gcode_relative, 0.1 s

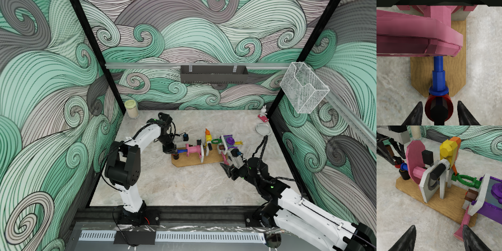R 235 -121 151, 70 57 -43, 63 -78 0, 59. L 330 149 104, 4 -36 -93, -99 -15 1, 46. Camera -132 66 861, 65 1 -76, 1 -100 0

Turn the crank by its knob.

T1 G91 G1 X0.0 Y0.0 Z0.0 A0.0 B0.0 C0.0 S59.6
T2 G91 G1 X-1.2 Y3.5 Z5.8 A0.0 B0.0 C0.0 S47.3
